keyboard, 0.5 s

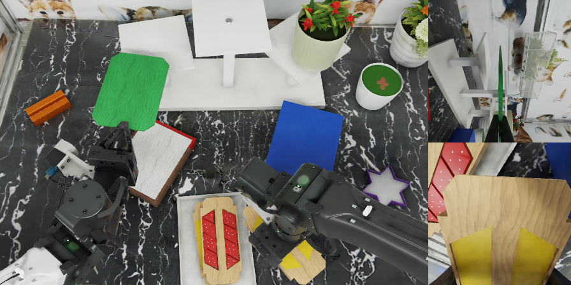R 122 753 168, 2 100 -2, 76 0 65, 77. L -167 625 336, 10 4 99, 4 -100 4, 3. Camera 836, -1 90 44, 100 1 0

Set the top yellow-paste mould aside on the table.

R> d49 f25 s10 k1 q13 x17 L> x3
